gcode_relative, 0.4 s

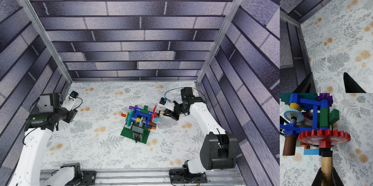R 313 -202 175, 24 58 -78, 94 -35 3, 17. L 285 335 272, 67 7 -74, -35 -85 -40, 56. Camera -115 -36 903, 63 -1 -78, -2 -100 0

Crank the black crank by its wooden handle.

T1 G91 G1 X-7.8 Y2.6 Z-3.0 A-0.2 B-0.4 C-0.2 S0.0
T2 G91 G1 X0.0 Y0.0 Z0.0 A0.0 B0.0 C0.0 S55.3
